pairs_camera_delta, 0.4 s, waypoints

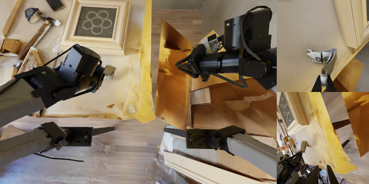R 151 -96 429, -55 -13 83, 65 55 52, 15. L -154 -75 503, 14 -27 95, 46 -83 -31, 9. Camera 564, -1 -26 -97

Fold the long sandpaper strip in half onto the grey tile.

R: position x=+2 y=+9 z=-8 rotation rx=-1.1 ry=-0.9 rz=-1.5 grip=-1 | L: position x=+6 y=-9 z=-9 rotation rx=+2.0 ry=+2.4 rz=-0.1 grip=-9
